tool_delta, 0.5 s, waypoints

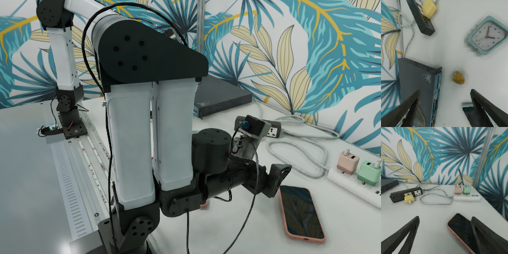R 175 317 436, 83 7 56, 56 -1 -83, 93. L -25 312 798, 54 83 13, -64 51 -57, 89. Camera 432, 0 48 88, 100 0 0

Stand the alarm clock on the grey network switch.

L574546519452484562499
